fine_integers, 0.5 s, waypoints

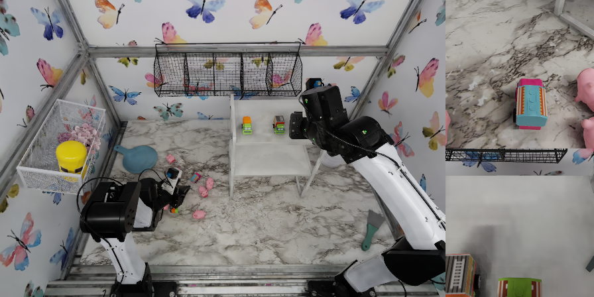R 368 -160 394, 83 -1 -56, 0 -100 1, 24. L 368 215 46, 75 -53 -40, -58 -81 0, 46. Camera -126 68 872, 63 -1 -77, -1 -100 1
36783,-15978,39361,27645,9,14783,2427,36797,21504,4603,22622,-7222,14867,4591

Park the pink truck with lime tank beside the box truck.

39016,-15709,36929,27802,159,14711,1938,39563,19296,3599,22430,-6990,15134,4456
